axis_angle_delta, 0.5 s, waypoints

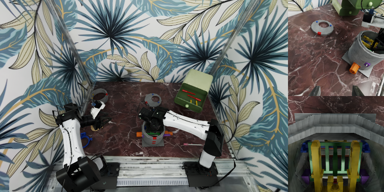R 209 -13 136, 16 0 -99, 3 -100 1, 47. L 239 266 253, 45 -74 -50, -78 -60 19, 40. Camera -99 68 890, 61 -2 -79, -1 -100 2

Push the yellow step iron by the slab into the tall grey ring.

right position: 0.7 0.2 0.1; rotation: 0.70 -0.72 0.01 0.1; gripper: 0.1
left position: 0.0 0.0 0.0; rotation: -0.94 0.25 0.23 0.1; gripper: 4.0
